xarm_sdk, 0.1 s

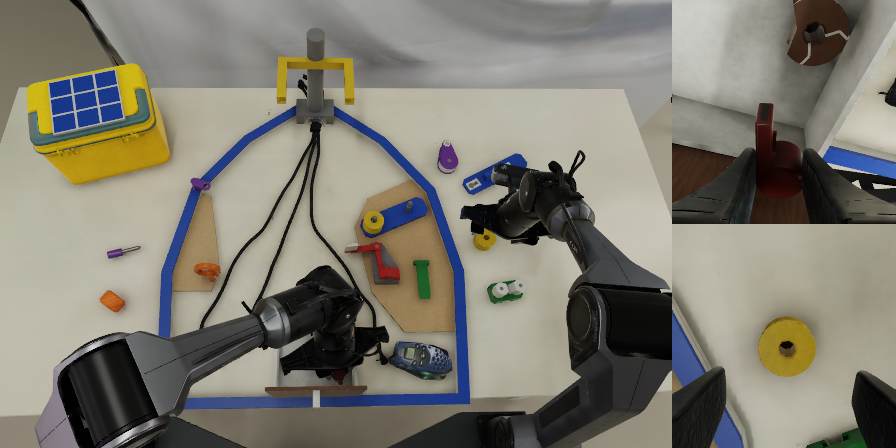R 360 -332 73, 14 -4 -99, -25 -97 0, 67. L 114 -25 89, -26 -7 -96, 29 -96 0, 24. Camera 9 14 857, 42 -5 -90, -2 -100 5
right.set_servo_cartesian([360.1, -331.7, 72.8, -180.0, -8.5, -14.7])
right.set_gripper_position(576)
left.set_servo_cartesian([114.3, -25.2, 89.2, -179.8, 15.5, 16.9])
left.set_gripper_position(202)

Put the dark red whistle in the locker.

right.set_servo_cartesian([360.0, -331.6, 72.7, -179.9, -8.5, -14.7])
right.set_gripper_position(584)
left.set_servo_cartesian([116.6, -24.8, 71.6, -178.9, 15.2, 16.1])
left.set_gripper_position(115)
